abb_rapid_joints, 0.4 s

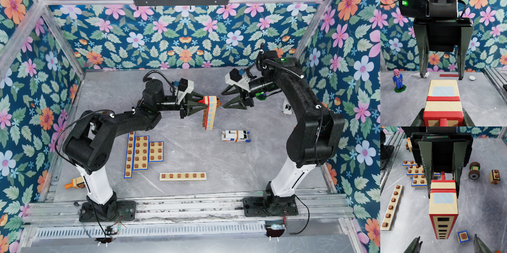R joints 3 100 95 -75 -59 -81, 332 -139 263, 0 85 -52, 100 0 1, 55. L joints -31 105 60 46 58 0, 329 -60 253, 1 -100 0, -100 -1 0, 32. Camera -148 10 877, 51 -2 -86, -3 -100 1
T_ROB_R: MoveAbsJ [3.1,99.5,94.5,-75.0,-58.7,-81.5], vmax, fine, tool0;
T_ROB_R: g_MoveTo 54.6;
T_ROB_L: MoveAbsJ [-31.3,104.7,60.1,46.2,58.0,-0.2], vmax, fine, tool0;
T_ROB_L: g_MoveTo 32.0;

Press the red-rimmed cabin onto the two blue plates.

T_ROB_R: MoveAbsJ [7.3,95.9,89.3,-66.3,-57.8,-73.8], vmax, fine, tool0;
T_ROB_R: g_MoveTo 53.7;
T_ROB_L: MoveAbsJ [-31.3,104.7,60.1,46.3,58.0,-0.2], vmax, fine, tool0;
T_ROB_L: g_MoveTo 0.0;
